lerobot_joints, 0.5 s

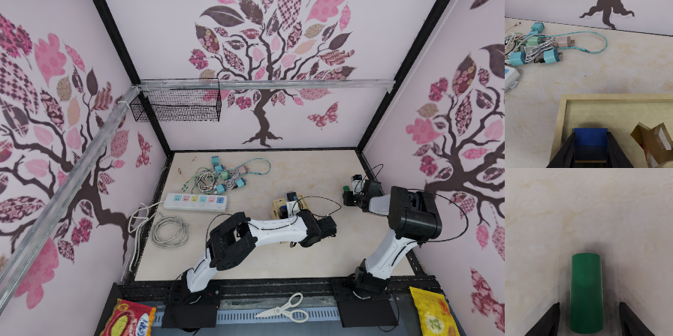R joints -18 106 42 17 -9 -10, 404 -404 18, 69 -5 -72, -7 -100 0, 56. L joints -72 120 95 -58 -61 -83, 264 -51 151, 85 22 -48, 24 -97 -2, 28. Camera -139 85 884, 65 -1 -76, -2 -100 -1
{"right_j1.pos": -17.9, "right_j2.pos": 105.8, "right_j3.pos": 41.5, "right_j4.pos": 17.1, "right_j5.pos": -9.2, "right_j6.pos": -10.2, "right_grip.pos": 60, "left_j1.pos": -72.3, "left_j2.pos": 120.3, "left_j3.pos": 94.9, "left_j4.pos": -58.4, "left_j5.pos": -60.6, "left_j6.pos": -82.6, "left_grip.pos": 30}

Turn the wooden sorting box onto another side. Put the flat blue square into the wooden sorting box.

{"right_j1.pos": -17.9, "right_j2.pos": 105.8, "right_j3.pos": 41.5, "right_j4.pos": 17.1, "right_j5.pos": -9.2, "right_j6.pos": -10.2, "right_grip.pos": 18, "left_j1.pos": -72.3, "left_j2.pos": 120.4, "left_j3.pos": 94.7, "left_j4.pos": -58.1, "left_j5.pos": -60.6, "left_j6.pos": -82.7, "left_grip.pos": 43}
